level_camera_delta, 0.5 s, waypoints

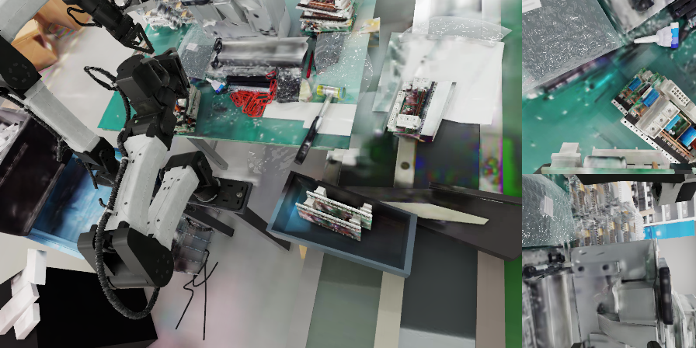R -373 458 547, -8 23 97, 18 -95 24, 38. L -502 487 663, 27 96 -5, 64 -21 -74, 77. Camera 668, -29 87 41, 95 32 0

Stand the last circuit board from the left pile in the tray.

R427506501511457470501 L517488489501514496458
